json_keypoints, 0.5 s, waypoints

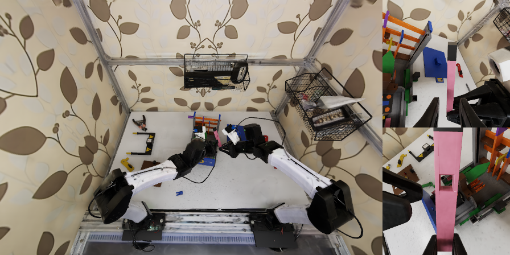R 303 -80 196, 35 71 -61, 72 -62 -31, 15. L 309 -32 237, 72 -62 -32, -34 -71 62, 26. Camera -127 70 889, 63 1 -78, 1 -100 -1
{"right": {"points": [261.2, -165.4, 269.2, 289.9, -68.8, 201.6, 315.3, -90.5, 190.6]}, "left": {"points": [222.4, 41.8, 275.2, 301.0, -48.6, 251.2, 316.5, -15.8, 222.7]}}

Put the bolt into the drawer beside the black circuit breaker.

{"right": {"points": [260.8, -164.1, 269.9, 294.9, -71.8, 200.5, 309.3, -84.0, 194.1]}, "left": {"points": [242.8, 26.6, 267.4, 320.6, -64.7, 244.5, 336.9, -32.2, 216.3]}}
